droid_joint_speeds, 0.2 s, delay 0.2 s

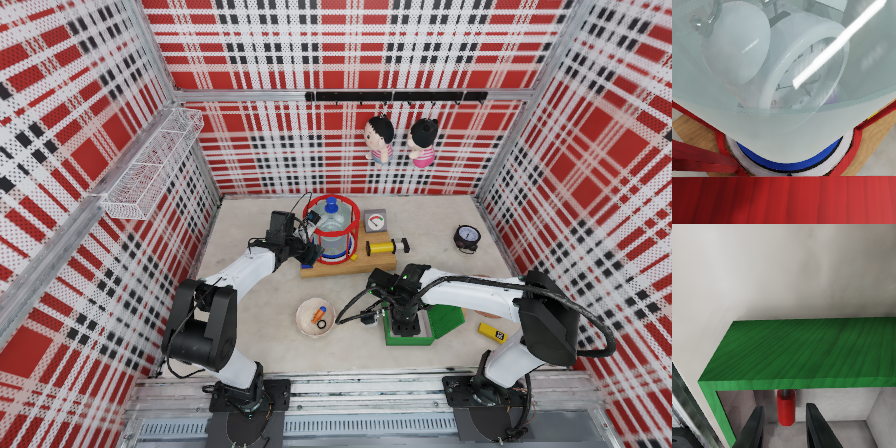R joints 54 92 60 -62 4 -33, 154 -109 57, 0 -11 -99, 100 -3 1, 28. L joints -14 88 56 -12 18 19, 393 151 136, 58 -47 -67, -65 -76 -3, 79. Camera -140 91 837, 66 -2 -75, -2 -100 1

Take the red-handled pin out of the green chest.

[-0.01, 0.06, -0.11, 0.17, 0.00, -0.02, 0.70, 0.17, -0.36, -0.01, -0.40, 0.11, 0.14, 0.16]
